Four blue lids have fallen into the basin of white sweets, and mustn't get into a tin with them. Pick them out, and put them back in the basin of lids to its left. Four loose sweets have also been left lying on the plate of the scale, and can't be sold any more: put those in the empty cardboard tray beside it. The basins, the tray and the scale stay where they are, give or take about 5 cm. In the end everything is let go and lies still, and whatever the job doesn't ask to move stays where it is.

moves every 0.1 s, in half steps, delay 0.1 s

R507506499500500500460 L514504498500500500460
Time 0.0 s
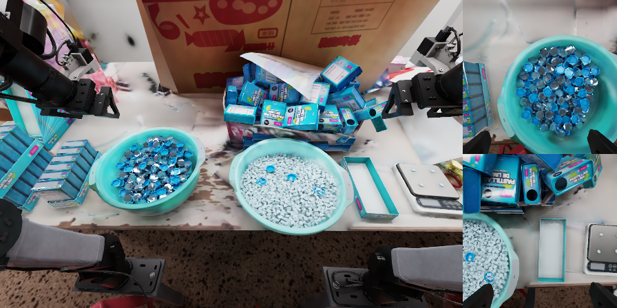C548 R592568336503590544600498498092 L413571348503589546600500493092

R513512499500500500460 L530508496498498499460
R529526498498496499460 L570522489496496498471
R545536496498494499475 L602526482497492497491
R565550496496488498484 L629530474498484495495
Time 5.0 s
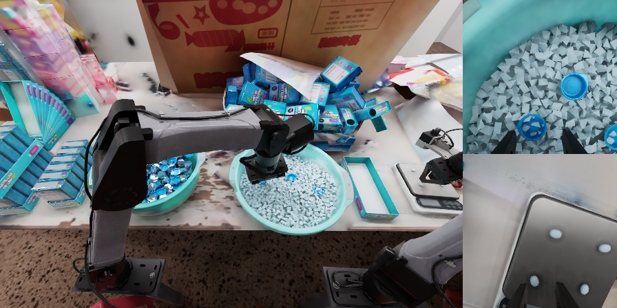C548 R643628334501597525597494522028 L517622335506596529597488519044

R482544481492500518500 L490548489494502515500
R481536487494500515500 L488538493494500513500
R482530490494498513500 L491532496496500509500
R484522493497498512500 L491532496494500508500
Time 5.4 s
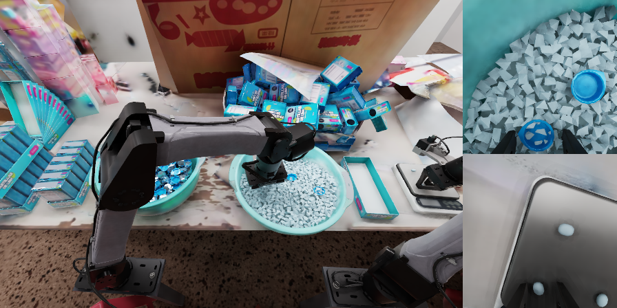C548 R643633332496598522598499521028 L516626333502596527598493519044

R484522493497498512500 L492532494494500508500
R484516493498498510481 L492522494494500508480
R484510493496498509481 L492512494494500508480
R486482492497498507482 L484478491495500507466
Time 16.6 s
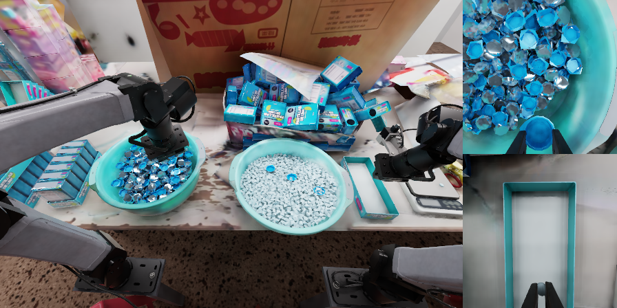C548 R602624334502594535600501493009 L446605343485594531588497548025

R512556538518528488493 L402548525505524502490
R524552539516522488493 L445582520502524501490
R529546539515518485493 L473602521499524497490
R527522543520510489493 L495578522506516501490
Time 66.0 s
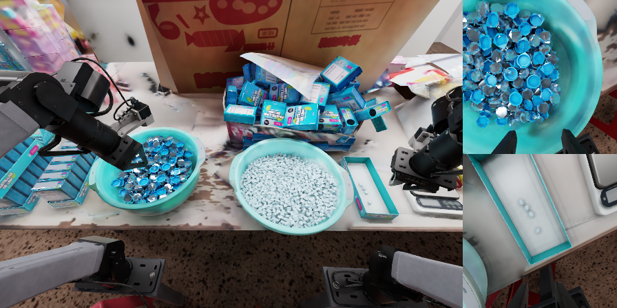C548 R599606316509598516587500451027 L436593330520593531584500446044

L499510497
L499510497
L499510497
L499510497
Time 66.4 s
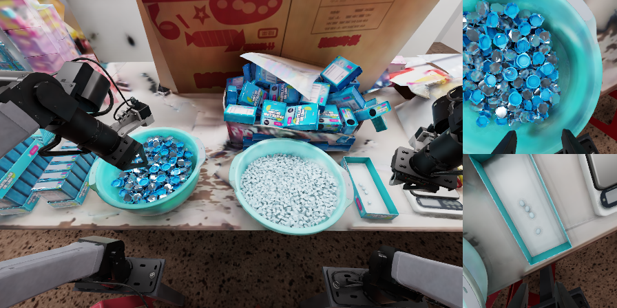C548 R599606316509598516587500452027 L436593330520593531584500446044

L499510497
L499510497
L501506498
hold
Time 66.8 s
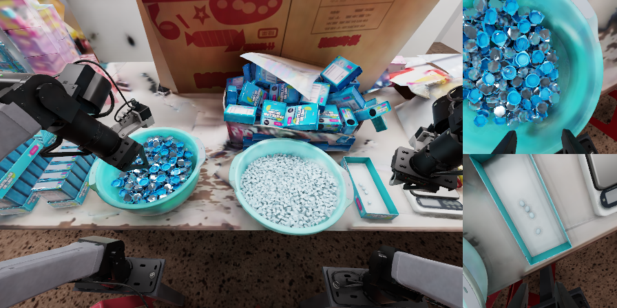C548 R599606316509598516587500452027 L436594330520593530585499447044

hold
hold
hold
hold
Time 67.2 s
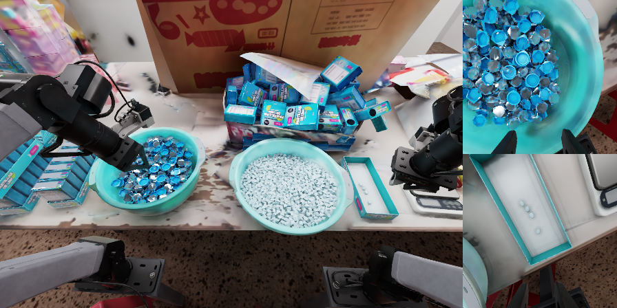C548 R599606316509598516587500452027 L436594330520593530585499448044

hold
hold
hold
hold
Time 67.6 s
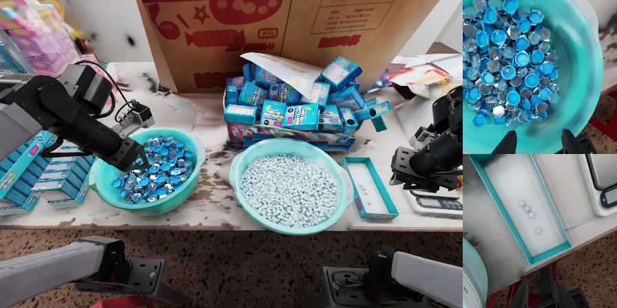C548 R599606316509598516587500452027 L436594330520593530585499448044

hold
hold
hold
hold
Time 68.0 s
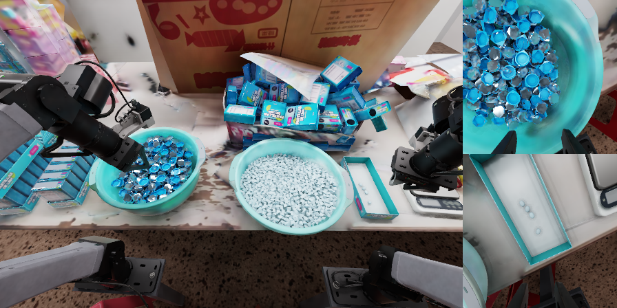C548 R599606316509598516587500452027 L436594330520593530585499448044

done
